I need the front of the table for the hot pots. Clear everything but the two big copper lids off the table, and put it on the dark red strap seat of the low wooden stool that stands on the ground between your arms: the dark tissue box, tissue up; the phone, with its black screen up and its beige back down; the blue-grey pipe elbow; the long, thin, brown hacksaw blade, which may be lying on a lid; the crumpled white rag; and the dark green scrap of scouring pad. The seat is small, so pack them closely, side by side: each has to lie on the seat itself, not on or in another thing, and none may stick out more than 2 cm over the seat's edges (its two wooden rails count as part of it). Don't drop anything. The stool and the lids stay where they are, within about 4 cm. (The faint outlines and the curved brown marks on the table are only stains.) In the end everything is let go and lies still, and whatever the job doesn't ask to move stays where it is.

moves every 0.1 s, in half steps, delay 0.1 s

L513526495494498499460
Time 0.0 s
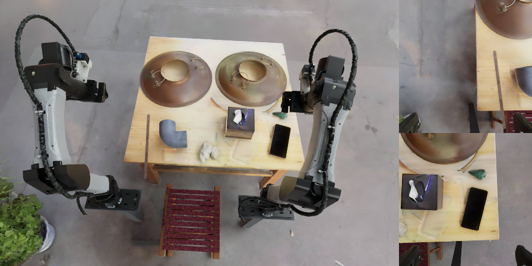C562 R579666365504588546600500493093 L406664377503589546600499495093

L525554493488498500460
L542590486482496499464
L548604483480492500484
L550608483480486502491
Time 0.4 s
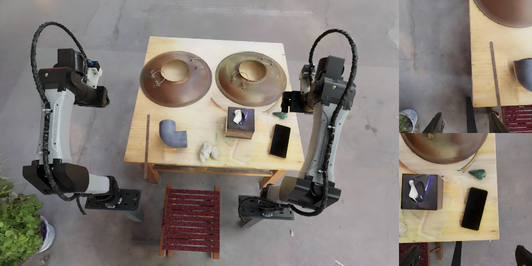C562 R579666365504588546600500493093 L412676375505593537600498492043

L548608487482484501500
L549610489482482503500
L547612491480482504500
L550616493480482504500
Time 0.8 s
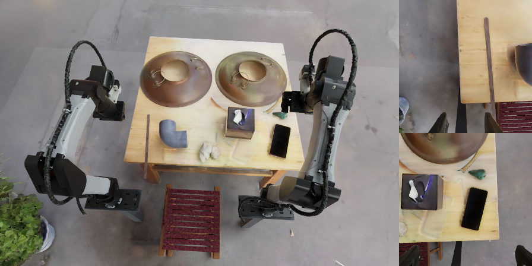C562 R579666365504588546600500493093 L421695371504597523600497494038

L551622493478480502500
L553622490476480502500
L557618489478482504500
L555604492480484504500
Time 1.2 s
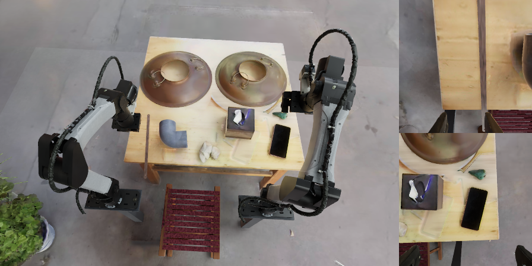C562 R579666365504588546600500493093 L431715368502600508600498499038

L551592489482484503500
L530554495490486502500
L513526495494488499500
L503508495498490500500
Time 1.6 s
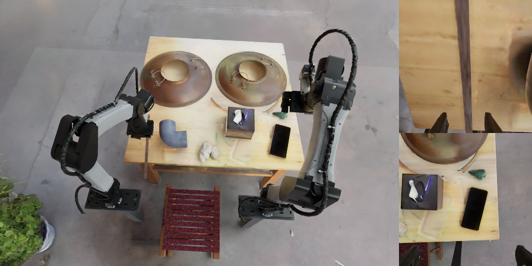C562 R579666365504588546600500493093 L439728368500600501600500503038

L498504490496494501500
L496504489494496501500
L494504487494496501500
L495504485492498501500
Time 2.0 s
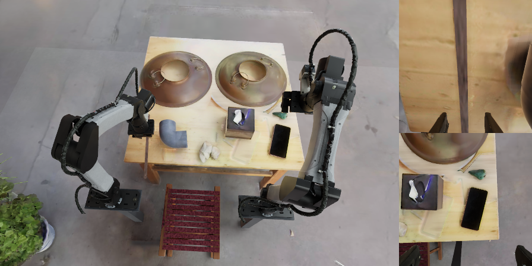C562 R579666365504588546600500493093 L440729369501600502600499505038

L495504485494498503500
L496502489494500503500
L496502491
L497500494
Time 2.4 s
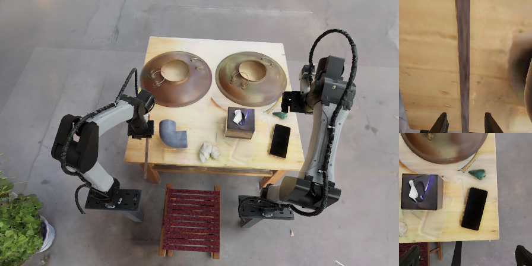C562 R579666365504588546600500493093 L439729367501600501600499506038

hold
hold
hold
hold
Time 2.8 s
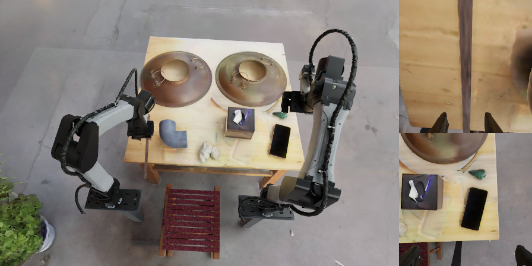C562 R579666365504588546600500493093 L439729366500600499600500506038

hold
L502518500
L502534500
L502540500
L505538505
L508530513508498497500
L509524515508498497500
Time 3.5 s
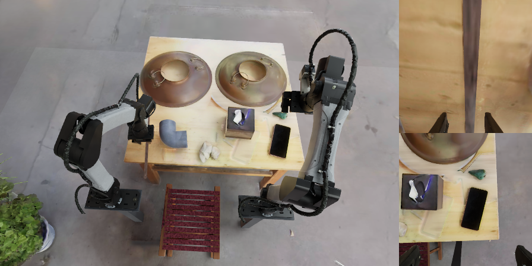C562 R579666365504588546600500493093 L438735364499600496600501506038

L506520513508500497500
L506518513506500497500
L506516511506500497500
L506518509
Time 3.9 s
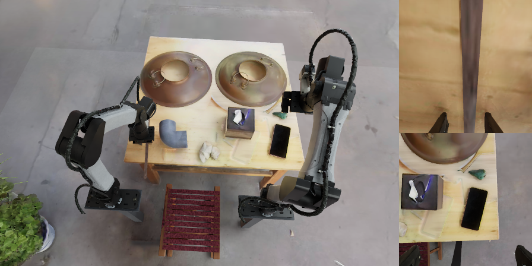C562 R579666365504588546600500493093 L438738365499600497600501507038

L506518509
L503520508
L503520506
L503520506
L503520506
L503520506
L503520506
L503520506
L503520506
L503520506
L503518506
L503518506
L503518506504500497462
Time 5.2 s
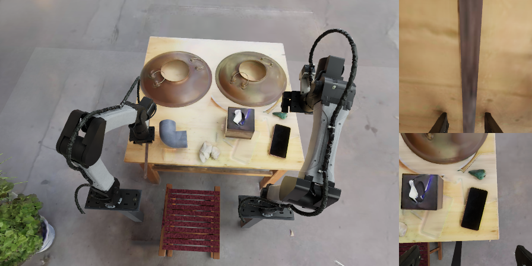C562 R579666365504588546600500493093 L438739365499600497600501507038

L503518506504500497462
L500518502502500500484
L500516500500500500489
L500516500500500500489
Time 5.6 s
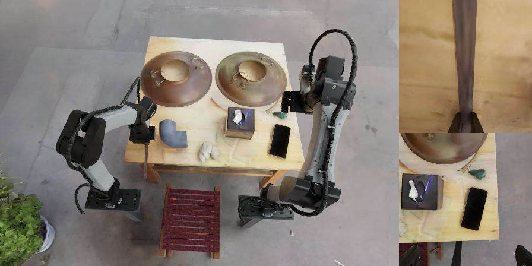C562 R579666365504588546600500493093 L439739366501600498600500507011

L500516500500500500489
L500516500
L500516500
L500516500
L500516500
L500516500
L500516500
L500516500
L500516500
L500486498
L500456498
L510438464
L520420431502504500490
L531432395504504499490
L529458369502502500490
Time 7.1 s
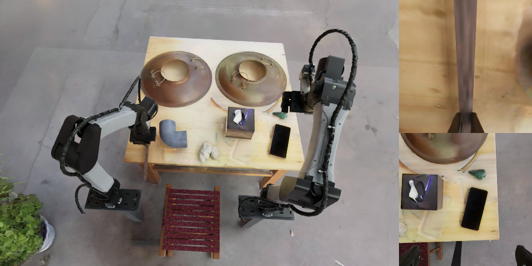C562 R579666365504588546600500493093 L442732361501600500600499504011

L524484355496498503490
L523492360496496503490
L529490369500494502490
L529488371502490500490
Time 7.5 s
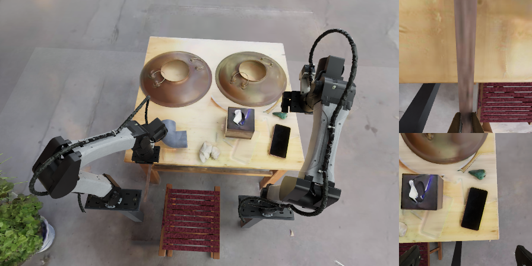C562 R579666365504588546600500493093 L448730337500600499600499495011

L527490371502488500490
L525492371502484500490
L523500374500482500490
L524508378500480500490
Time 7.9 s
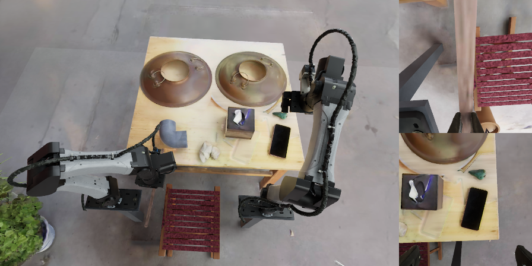C562 R579666365504588546600500493093 L454730314500600499599499488011

L521538394502478500490
L522568409502478498490
L520596441501478496490
L524610467500480490490
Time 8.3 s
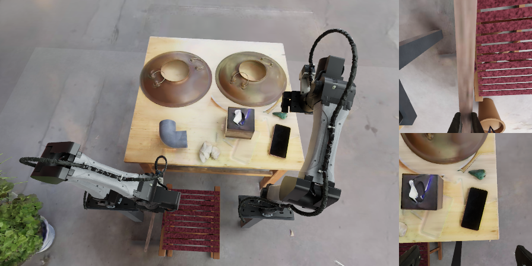C562 R579666365504588546600500493093 L454738296495600500599505487012

L532604484499484484490
L538594487496490480490
L546552487496494478490
L546522487496496480490
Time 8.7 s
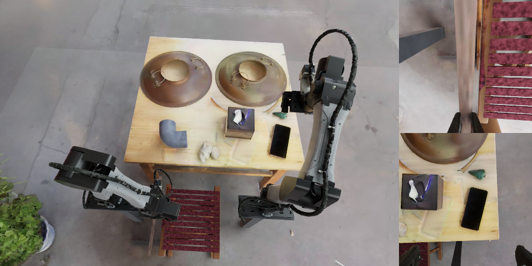C562 R579666365504588546600500493093 L452756294492600501600508495012

L541498490497498482490
L527494493498498488490
L516494497499500494490
L512494498
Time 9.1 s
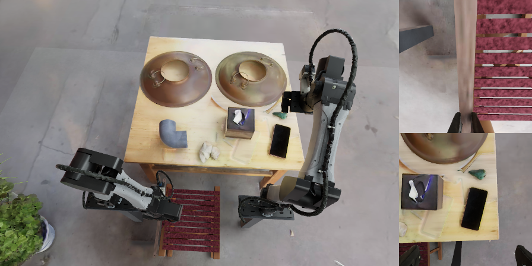C562 R579666365504588546600500493093 L456758293498600499600502495012

L508494499
L508494499
L508494499
L508494499
L504496499
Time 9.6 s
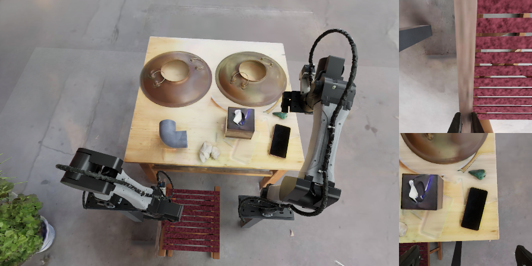C562 R579666365504588546600500493093 L457758293499600499600501496012

hold
hold
L496500501
L496500501
hold
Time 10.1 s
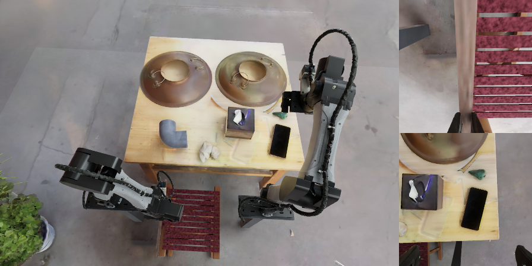C562 R579666365504588546600500493093 L458758293500600499600500496012

hold
hold
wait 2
L503526504
L507550507
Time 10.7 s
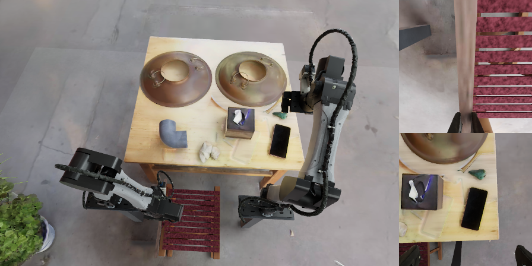C562 R579666365504588546600500493093 L457758293499600499600500495012

L510572508
L510578508
L515560505499502494490
L519550503498502490490
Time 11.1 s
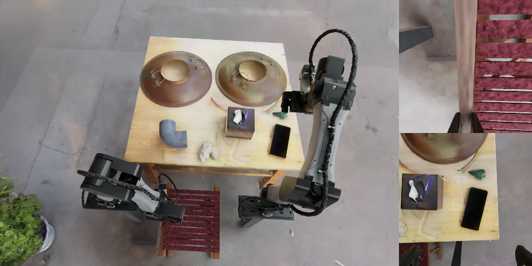C562 R579666365504588546600500493093 L457767293496600500600504496012

L516542501498502490490
L509540504499502494490
L503534506
L501528506
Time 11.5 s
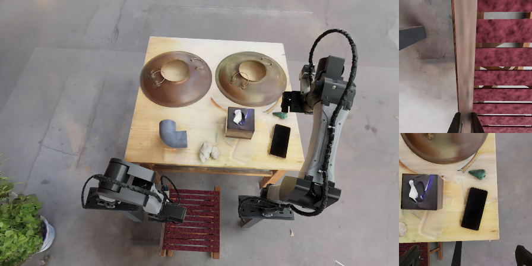C562 R579666365504588546600500493093 L459773293498600499600502496012

L501526504
L499524504
L497526507
L497526507
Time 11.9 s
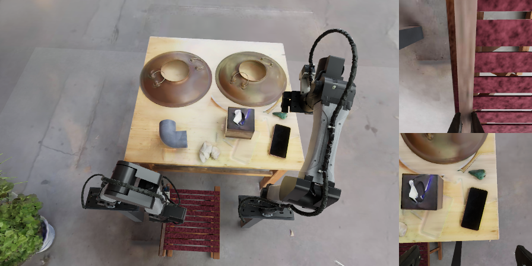C562 R579666365504588546600500493093 L459776293499600499600501496012

L497524505
L499518504
L499512504
L499508504
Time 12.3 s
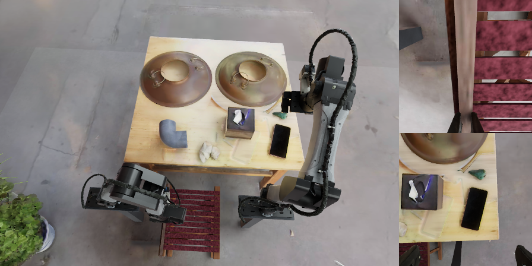C562 R579666365504588546600500493093 L459778293499600499600501496012

L497508505
L495508505
L495508505
L495506505
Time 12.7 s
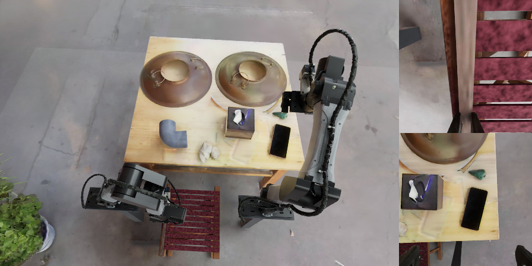C562 R579666365504588546600500493093 L459778293500600499600500495012

L496502503
L494502503
L494502503
L494502503
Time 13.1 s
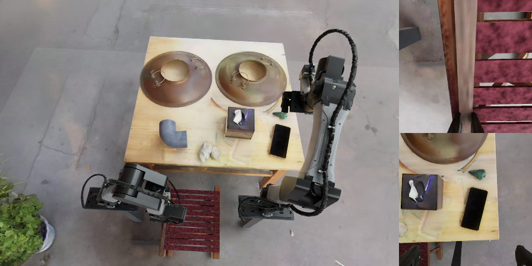C562 R579666365504588546600500493093 L460779293500600498600500495012

L494500503
L494498503
L494498503502500502514
L494498503502500502510
L494498503502500502508
L496498503
L496498503
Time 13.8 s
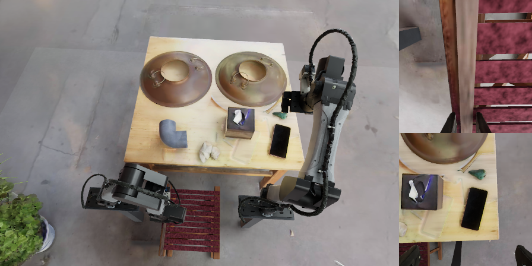C562 R579666365504588546600500493093 L459779294500600499600500495021

L496498501
L496498501
hold
hold
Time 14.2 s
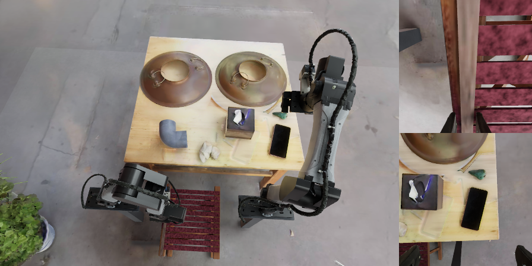C562 R579666365504588546600500493093 L459779294500600499600500495021

L498468500
L500438500
L504400499
L500378498
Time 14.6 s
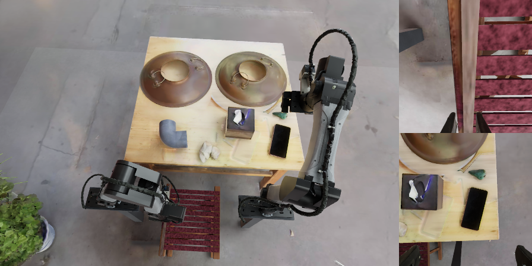C562 R579666365504588546600500493093 L460773294501600499600499495021

R503514508497492496469 L485368505501502506500
R507526515492482491469 L478366512504502511500
R513548528487470486483 L474368525506508513540
R517564539485458483500 L472368536509512515540
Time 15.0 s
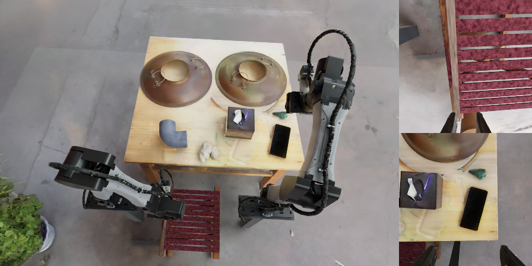C562 R579668366503589545600498497063 L463751293508600498600492494030

R524582551482446477500 L472370548511516514540
R529588558481434473500 L475370551512522512532
R532596565481424473500 L471374564514526512523
R535602569479418473500 L465380574514528510508
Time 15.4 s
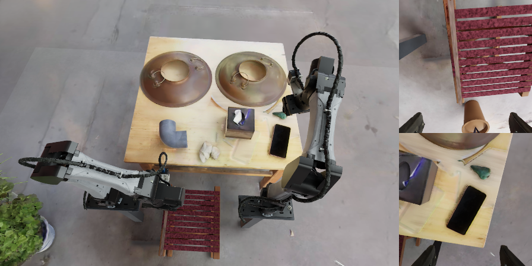C562 R582681373501594534597490523063 L463730300507600502599493489088

R537606568479414475500 L454394592514530510500
R537606566478410478500 L448408601514534508500
R536606564478408480500 L441428611513536506500
R536604564478408482500 L439442613513540504500
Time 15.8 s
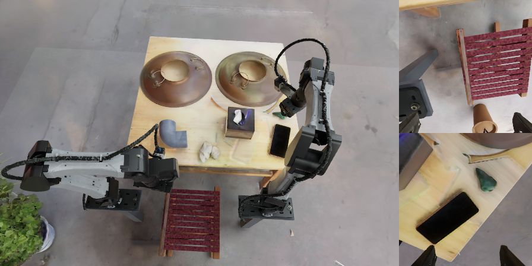C562 R587697383500597522582487556063 L459715313507600507598495483092

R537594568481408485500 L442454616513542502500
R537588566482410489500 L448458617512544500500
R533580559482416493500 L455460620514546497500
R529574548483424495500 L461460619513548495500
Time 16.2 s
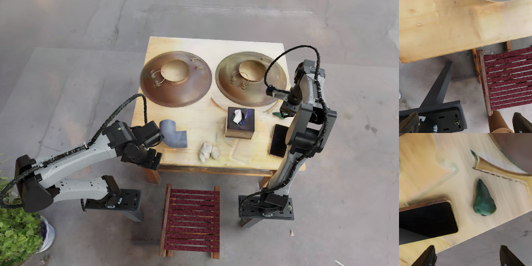C562 R592717395500600508545493589063 L446708335504599512597499474092

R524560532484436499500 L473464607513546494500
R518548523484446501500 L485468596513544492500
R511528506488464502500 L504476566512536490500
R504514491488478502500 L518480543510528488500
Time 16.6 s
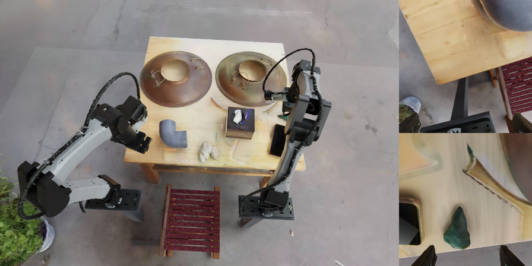C562 R596727404500600503517497599063 L436705349503599513593502463092

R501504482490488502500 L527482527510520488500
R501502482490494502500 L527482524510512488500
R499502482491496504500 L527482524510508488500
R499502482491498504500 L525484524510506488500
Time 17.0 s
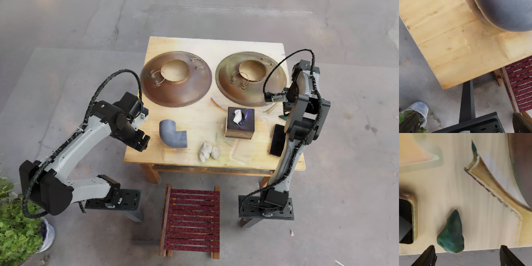C562 R597728404501600502510498599063 L436704351504599514589502455092

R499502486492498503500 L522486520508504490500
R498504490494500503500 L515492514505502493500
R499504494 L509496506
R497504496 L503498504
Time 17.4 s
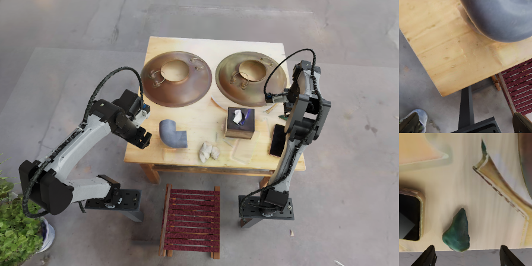C562 R597728402500600499509501600063 L439703354509598517588500453092

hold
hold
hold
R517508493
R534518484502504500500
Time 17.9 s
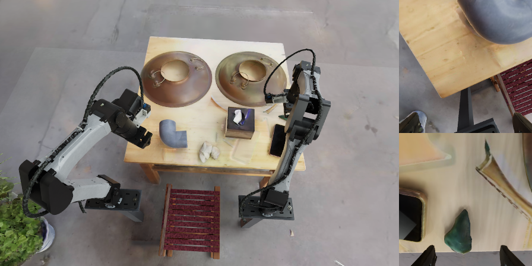C562 R597728402499600498509502600063 L439702354510598517588499453092

R543530478502506502500
R539534479
R529526491
R513524502
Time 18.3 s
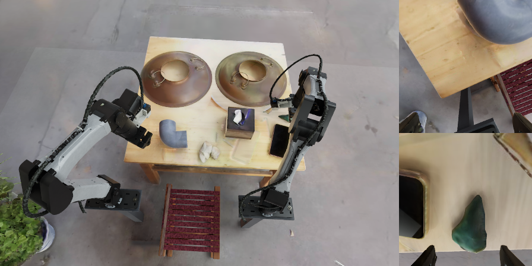C562 R603732398499600496513504599063 L439702354510598517588499453092

R501524506
R497524505
R497524505
R496526503
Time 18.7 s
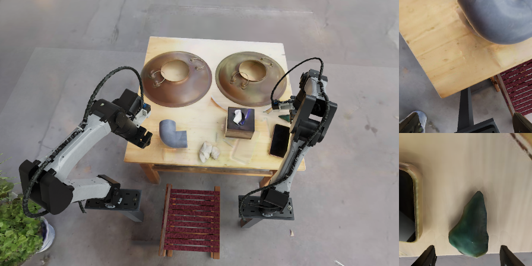C562 R605735398499600498512502599063 L439702354510598517588499453092

R496528501
R496530499
R494524499
R496518499
